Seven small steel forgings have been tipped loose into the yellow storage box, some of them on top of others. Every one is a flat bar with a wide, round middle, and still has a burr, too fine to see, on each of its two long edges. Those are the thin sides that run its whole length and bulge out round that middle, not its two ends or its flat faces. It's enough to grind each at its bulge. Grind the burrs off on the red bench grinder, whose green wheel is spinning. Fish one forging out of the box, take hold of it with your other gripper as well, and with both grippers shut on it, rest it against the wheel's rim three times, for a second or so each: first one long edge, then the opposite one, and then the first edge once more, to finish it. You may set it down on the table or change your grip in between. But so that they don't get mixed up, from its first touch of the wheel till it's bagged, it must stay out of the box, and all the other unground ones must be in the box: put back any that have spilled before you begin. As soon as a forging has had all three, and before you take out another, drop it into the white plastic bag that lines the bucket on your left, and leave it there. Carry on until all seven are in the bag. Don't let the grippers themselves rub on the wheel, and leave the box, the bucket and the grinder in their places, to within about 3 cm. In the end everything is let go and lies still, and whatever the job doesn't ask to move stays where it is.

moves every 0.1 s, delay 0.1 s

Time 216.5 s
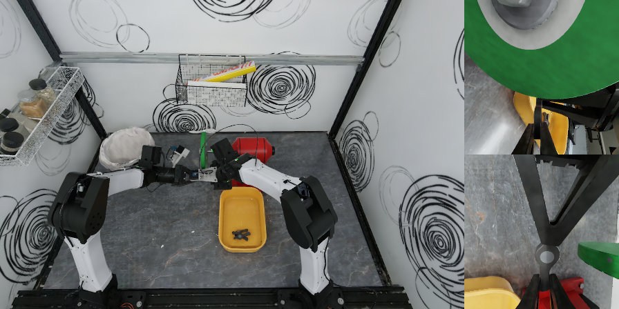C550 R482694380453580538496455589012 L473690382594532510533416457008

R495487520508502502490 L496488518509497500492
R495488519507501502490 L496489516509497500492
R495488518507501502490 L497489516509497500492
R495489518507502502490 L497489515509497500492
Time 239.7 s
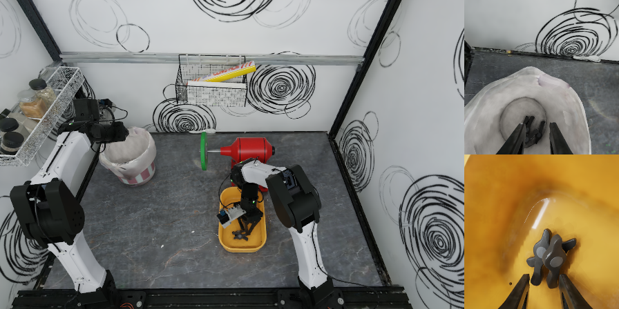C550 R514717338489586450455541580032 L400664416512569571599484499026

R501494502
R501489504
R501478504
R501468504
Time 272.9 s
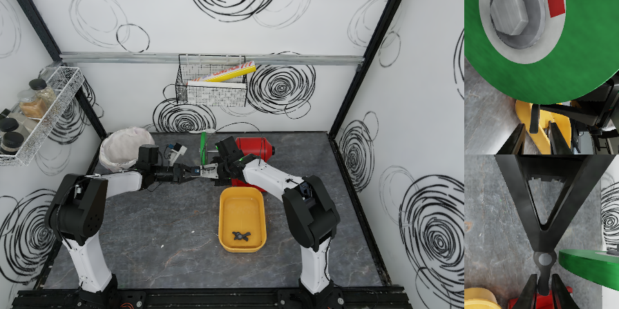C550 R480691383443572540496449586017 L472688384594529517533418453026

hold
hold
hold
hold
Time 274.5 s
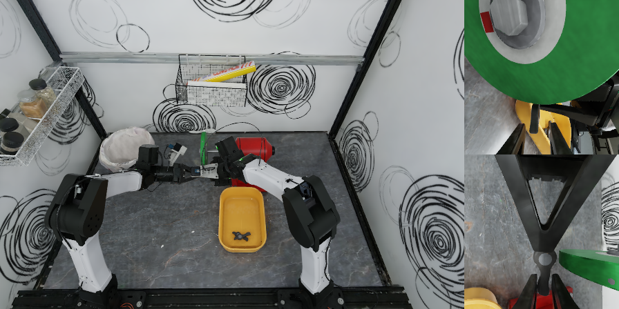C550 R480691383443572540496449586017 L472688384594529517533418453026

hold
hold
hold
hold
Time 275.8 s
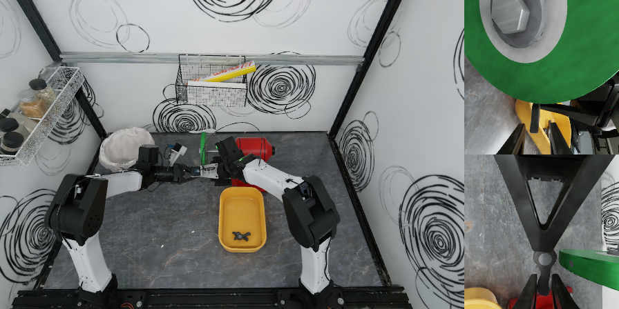C550 R480691383443572540496449586017 L472688384594529516533418453026

L500500504501500500473
L501498503501500500491
L501498503501500500492
L501498503501500500492
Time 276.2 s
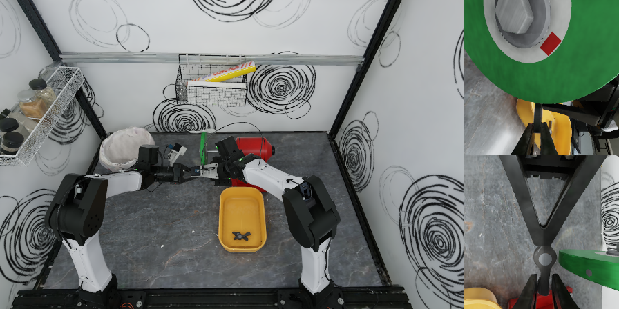C550 R480691383443572540496449586017 L471688384594529517534418454008

L501498503501500500492
L501498503
L500498503
R499501501 L500498504
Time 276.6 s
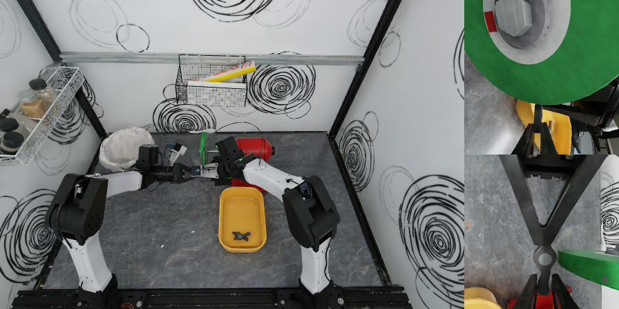C550 R480691384443572540496449586017 L472688385594529517534418454008

R499500503 L500498505
R499500504 L500498506
R499500503 L499498505
R498502503 L499500505
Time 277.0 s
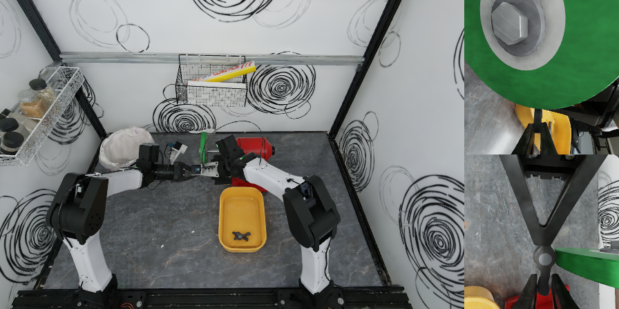C550 R481690384444572541497449586017 L472687386594529516533418453008

R497502504 L499500505
R497502504 L499500505
R496502504 L498500506
R496502504 L498500505
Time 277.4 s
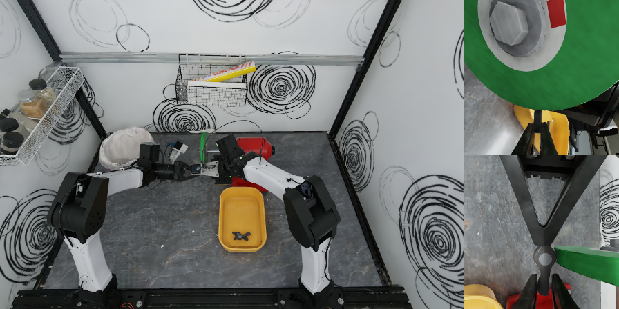C550 R481690384444573540497450586017 L472687386595529515532417454008

R496502504 L498500505
R496502504 L498500506
R496502504 L498500505
R496501503 L499499505
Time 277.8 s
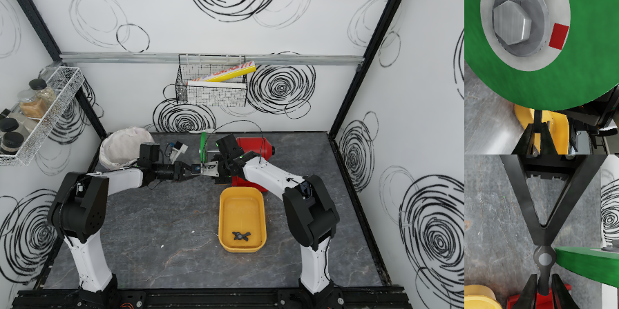C550 R481690385444573540497450587017 L472688386595529515532417455008

R497499503 L499498504503499500492
R498498503 L499497504503499500492
R498498502 L500496503
R498498502 L500496503
R498498502 L500496503
R498498502 L500496503
R498498502 L500496503
R498498502 L500496503
R498498502 L500496503
R498498502 L500496503
R498498502 L500496503
R499498502 L500496503
R499498502 L500496503
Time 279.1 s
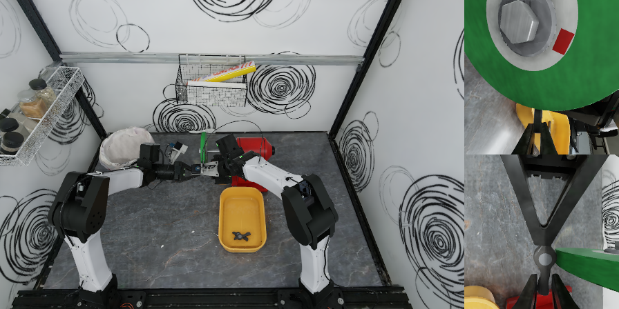C550 R481691385444573539496451587017 L472688386594529515533417455008

R499498502 L500496502
R499498502 L500496502
R499498502 L500496502
R499498502 L500496502
R499498498502500501490 L499497498504500500492
R498499493504499501490 L499497493505500500492
R499489484509499502490 L500488483511499500492
R501479474514500502490 L501478472516500501492
R504458472519501501490 L502458471520500500492
R506447476520502501490 L503446476522501500492
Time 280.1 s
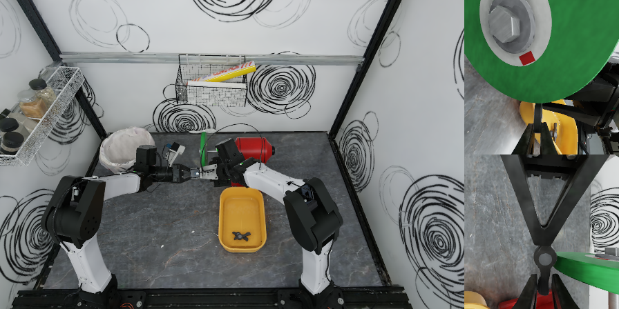C550 R479687383442566548495438578017 L471685384593528522536425444008

R506446490520502500490 L503445491521502500492
R505451500518502500490 L503449500520502501492
R506458513517502500490 L503456514519502502493
R504460522517501500490 L502458523519502502493
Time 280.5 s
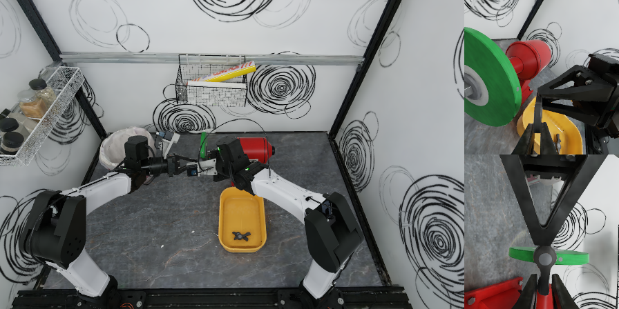C550 R479669384441550564495419558017 L471666383594520529535443426008

R503469528516500500490 L502467529518502502493
R503484532513501499490 L503481532515503501493
R501501529508500499490 L503498529509503502493
R500513528506500499490 L502511528507503502493
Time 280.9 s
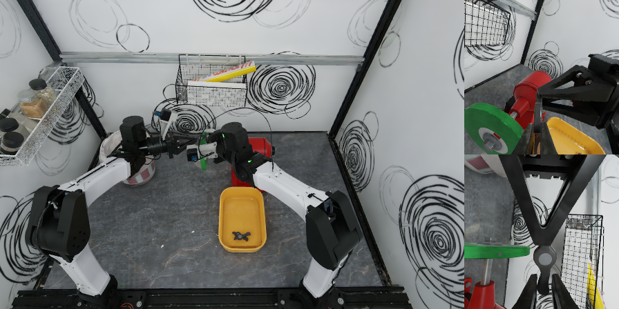C550 R480651396442527577497405531017 L471648396594511533535468412008

R500518525505499499490 L502515524506502502493
R500521522504499498490 L502517521505502501493
R500521518502499498490 L502518518503502501493
R501519509 L503516509
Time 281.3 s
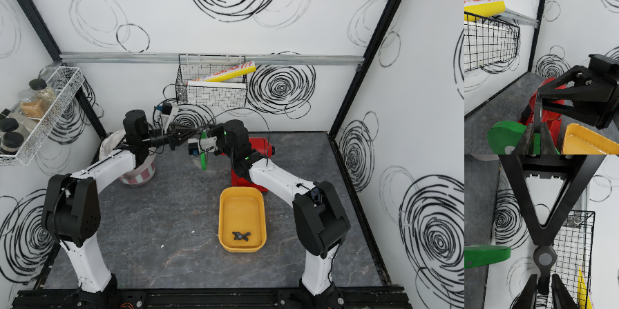C550 R480651405442517579497402519017 L471648404594507535535480409008

R501522504496499498490 L503518504498502501493
R501526502495499498490 L503521501496502501493
R501530502493499498490 L503525501495502501493
R502534502492499498490 L504530501494503501493
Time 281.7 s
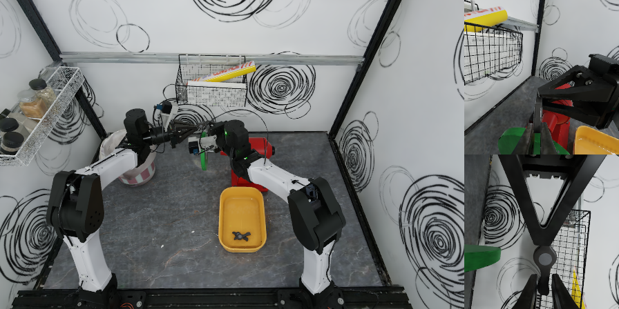C550 R479650409442510581497401510017 L471648408593504536536488407008

R502534500491499498490 L504530500493503501492
R503535498490500498490 L505530498492503501492
R503536496489500499490 L505531496491503502492
R503537495489500499490 L505531495490503502492
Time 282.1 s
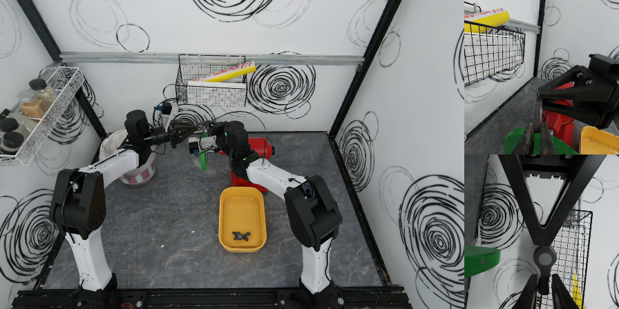C550 R479651411441508581497400507017 L470649409593502536536491407008

R503537495488500499490 L504532495489503502493
R503537495487500498490 L504532494488503501493
R503537495487499498490 L504531494488503501493
R503536495487499498490 L505531494488503501493
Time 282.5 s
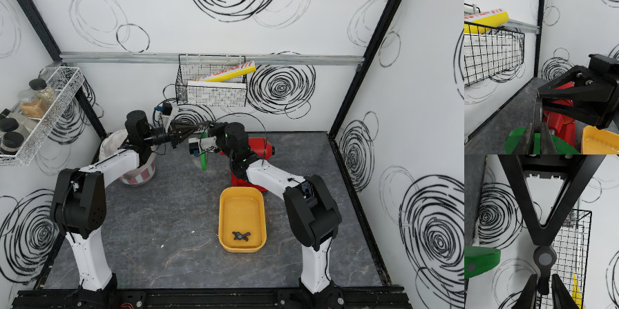C550 R479652411442506581497400506017 L470650410593502536536492407008

R503537495486500498490 L505531494488503501493
R503537494486500498490 L505531494487503502492
R502533495487499498490 L504528495488503501493
R502525496490499498490 L502520496491502501493
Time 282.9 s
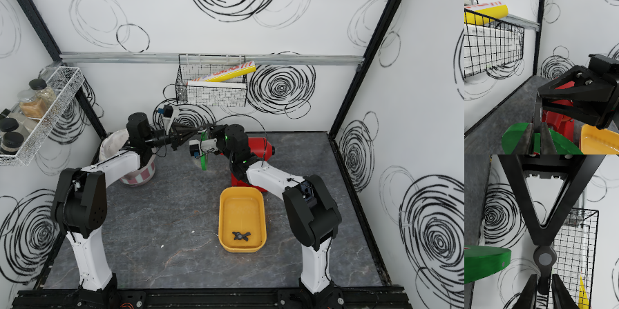C550 R479655410442509581497401510017 L471653409594504535535489407008

R500517497493499498490 L501512497494501501493
R500510497496499498490 L501506498496501501493
R500506498498499498490 L501502498
R500504498
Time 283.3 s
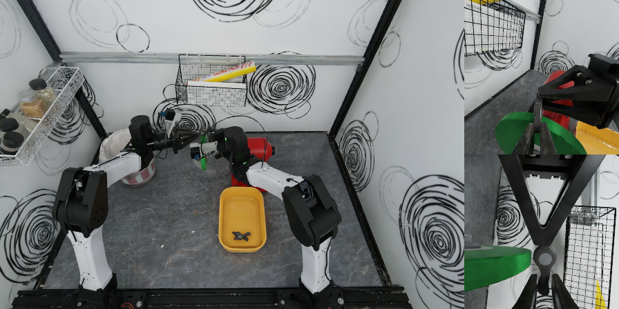C550 R480660410442515580498401517017 L471658409594507534535482408008

R500502499
L500498500
L500498500
L500498500
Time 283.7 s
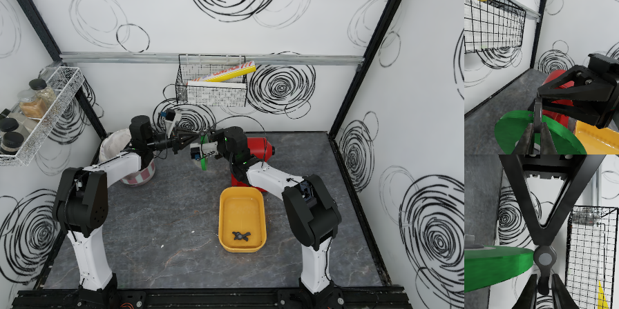C550 R480660410442516580498402518017 L471658408594507534535482408008

L500498500
L500498500
L500498500
L500498500
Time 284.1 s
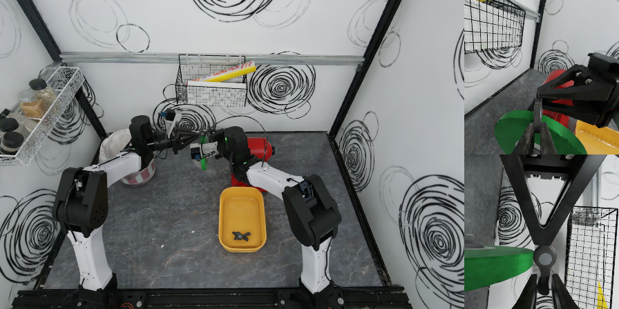C550 R480660410441516580497402517017 L471658408594508534535483408008

L500498500
L500498500
L500498500
L500498500
